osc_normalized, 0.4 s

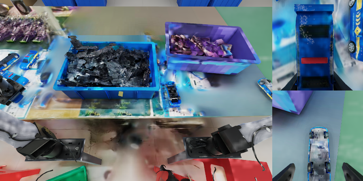R 226 -689 76, 68 18 -71, 24 -97 -1, 86. L 232 572 15, 17 36 -92, 92 -39 2, 50. Camera -84 0 556, 54 -2 -84, -1 -100 1

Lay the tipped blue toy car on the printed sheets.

[0.075, 0.007, -0.175, -0.006, -0.002, 0.000, -0.87, 0.055, 0.010, 0.043, 0.029, -0.053, -0.010, -0.53]
